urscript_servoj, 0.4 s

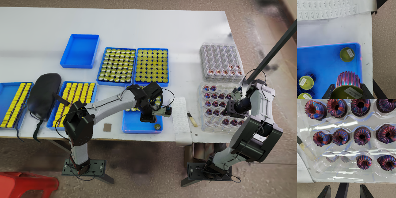R joints -28 92 72 -70 -12 -20, 263 -413 102, 10 18 -98, -14 -97 -19, 39. L joints -50 108 88 -58 13 41, 228 -26 93, -5 -31 -95, -100 6 3, 34. Camera -136 -14 913, 51 1 -86, 3 -100 0
servoj([-0.4946, 1.6030, 1.2580, -1.2233, -0.2082, -0.3438]) # right
rq_move(148) # right
servoj([-0.8790, 1.8915, 1.5440, -1.0092, 0.2342, 0.7202]) # left
rq_move(162) # left

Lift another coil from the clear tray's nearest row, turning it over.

servoj([-0.4523, 1.6590, 1.1849, -1.1225, 0.0030, -0.4051]) # right
rq_move(151) # right
servoj([-0.9615, 2.0142, 1.6491, -1.1492, -0.0061, 0.5819]) # left
rq_move(193) # left
